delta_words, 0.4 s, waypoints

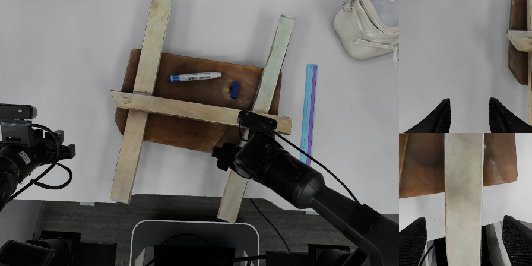R 98 740 101, 4 100 9, 95 0 -32, 65. L -288 656 144, 2 86 52, 100 0 -5, 34. Camera 859, 0 98 22, 100 0 0

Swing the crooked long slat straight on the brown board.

R left 1 down 40 tipaway 0 close 5 L open 1
